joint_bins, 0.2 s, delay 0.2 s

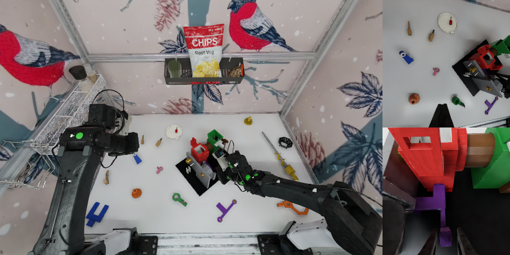R joints 39 85 39 3 1 2, 302 -65 72, 56 45 -69, 60 -80 -3, 26. L joints 0 75 94 -78 13 -8, 288 271 300, 49 -22 -84, 0 -97 25, 0. Camera -51 62 798, 65 0 -76, -1 -100 -1

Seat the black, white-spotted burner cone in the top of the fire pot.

128 109 126 111 127 128 77 128 128 128 128 128 128 0
